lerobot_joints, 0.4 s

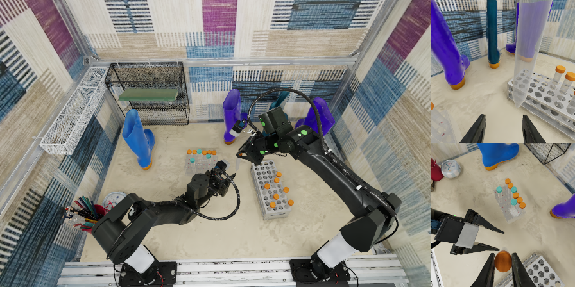R joints 33 93 99 -56 -20 -21, 326 -31 283, 32 61 -73, 87 -49 -3, 20. L joints -43 90 32 49 2 2, 323 4 157, 70 -69 -18, -71 -71 -1, 39. Camera -114 60 889, 62 0 -78, -2 -100 -1
{"right_j1.pos": 32.5, "right_j2.pos": 92.6, "right_j3.pos": 98.8, "right_j4.pos": -55.9, "right_j5.pos": -19.7, "right_j6.pos": -20.6, "right_grip.pos": 21, "left_j1.pos": -42.8, "left_j2.pos": 90.5, "left_j3.pos": 32.2, "left_j4.pos": 48.6, "left_j5.pos": 2.3, "left_j6.pos": 1.8, "left_grip.pos": 42}

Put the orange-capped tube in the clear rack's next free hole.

{"right_j1.pos": 32.3, "right_j2.pos": 93.2, "right_j3.pos": 99.5, "right_j4.pos": -53.5, "right_j5.pos": -19.2, "right_j6.pos": -20.2, "right_grip.pos": 14, "left_j1.pos": -43.0, "left_j2.pos": 93.3, "left_j3.pos": 37.5, "left_j4.pos": 52.8, "left_j5.pos": 2.1, "left_j6.pos": 1.3, "left_grip.pos": 43}
